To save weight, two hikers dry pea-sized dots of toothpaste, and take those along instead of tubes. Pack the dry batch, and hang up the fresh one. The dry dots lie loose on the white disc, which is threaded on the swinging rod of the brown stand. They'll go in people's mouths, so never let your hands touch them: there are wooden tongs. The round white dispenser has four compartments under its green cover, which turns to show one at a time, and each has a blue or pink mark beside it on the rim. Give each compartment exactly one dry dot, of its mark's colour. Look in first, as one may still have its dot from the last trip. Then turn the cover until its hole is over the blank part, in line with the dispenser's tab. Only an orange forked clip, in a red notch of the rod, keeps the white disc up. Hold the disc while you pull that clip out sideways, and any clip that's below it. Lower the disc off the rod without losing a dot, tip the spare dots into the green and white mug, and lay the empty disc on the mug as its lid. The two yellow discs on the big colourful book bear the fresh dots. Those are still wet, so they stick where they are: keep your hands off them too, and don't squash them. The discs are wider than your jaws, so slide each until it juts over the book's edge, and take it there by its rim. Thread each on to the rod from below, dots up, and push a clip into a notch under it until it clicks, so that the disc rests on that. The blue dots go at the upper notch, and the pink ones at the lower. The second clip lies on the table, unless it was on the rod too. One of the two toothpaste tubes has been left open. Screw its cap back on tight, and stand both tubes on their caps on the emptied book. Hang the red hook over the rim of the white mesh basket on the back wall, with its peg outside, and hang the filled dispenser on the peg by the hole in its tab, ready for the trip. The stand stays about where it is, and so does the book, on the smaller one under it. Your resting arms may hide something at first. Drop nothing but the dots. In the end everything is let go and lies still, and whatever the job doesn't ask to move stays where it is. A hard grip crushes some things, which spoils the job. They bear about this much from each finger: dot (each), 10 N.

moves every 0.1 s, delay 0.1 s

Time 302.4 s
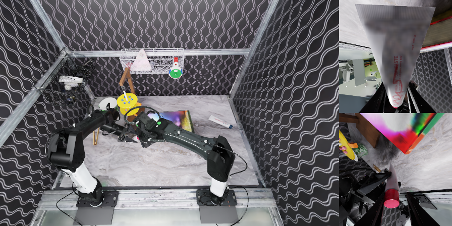C551 R455666342448582524551553432045 L449677347585549482529486595037

R496496504503499502500 L499502498
R504484499503499501500 L499502498
R512472495503499501500 L498502498
R524469497503496500500 L498502498
R536468499503493498500 L499502498
R543476505502488496514 L499502499
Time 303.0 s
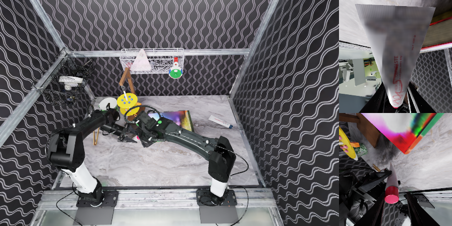C551 R458664342448582523553552433045 L449677347585549481529487595037

R547487510502485494514 L499502499
R542496509501483493507 L499502499
R540501505501480493500 L499502499
R540502504501478493500 L499502500
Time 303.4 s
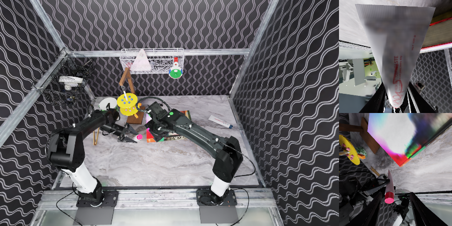C551 R471662349453586520563549439058 L449677347585549481529487595037

R539502504501478494500 L499502500
R540503504500478493500 L499502500
R540504504500478493500
R538505504500478493500
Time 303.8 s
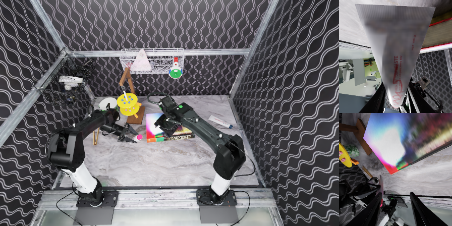C551 R484664354457589513576544451058 L448677347585550481529487595037

R538508506500478493500
R538509506499478493500
R538509506499478493500
R539508506499478494500
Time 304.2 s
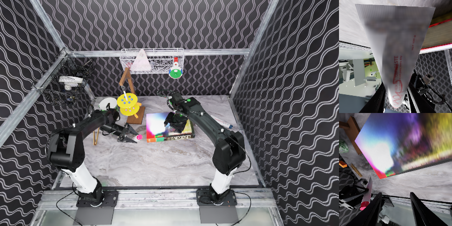C551 R497668359463593506586537465058 L448677347584550481529487595037

R539508506499478494500
R539508506499478494500
R539508506499478494500
R540508506499478494500
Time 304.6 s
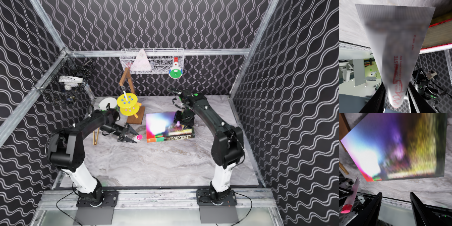C551 R510672365469595500593530481058 L448677347584550481529487595037

R541508506499479493500
R542508506499479493500
R542508506499479492500
R542509506499479492500
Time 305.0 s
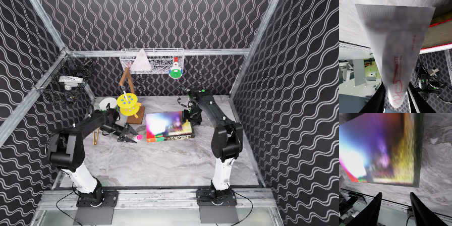C551 R522675370475597496597525498058 L448677347584550481529487595037

R543509506499479492500
R544509506498479492500
R543508506498480492500
R543508506498480493500
